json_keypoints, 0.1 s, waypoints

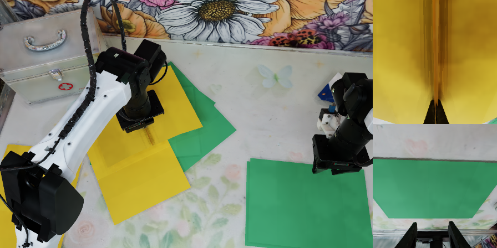R 349 -295 107, -25 0 -97, 0 -100 0, 40. L 437 135 89, 0 -1 -100, 49 -87 0, 2. Camera 149 3 772, 40 3 -92, 8 -100 0
{"right": {"points": [378.2, -295.4, 223.1, 348.7, -265.3, 106.9, 348.6, -325.1, 106.8]}, "left": {"points": [437.7, 135.6, 209.2, 442.8, 125.1, 89.3, 431.8, 144.8, 89.2]}}

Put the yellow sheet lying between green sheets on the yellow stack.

{"right": {"points": [377.9, -295.7, 222.9, 348.7, -266.0, 106.6, 348.5, -325.3, 106.6]}, "left": {"points": [422.0, 153.1, 205.8, 426.6, 144.5, 85.7, 415.1, 160.9, 85.8]}}
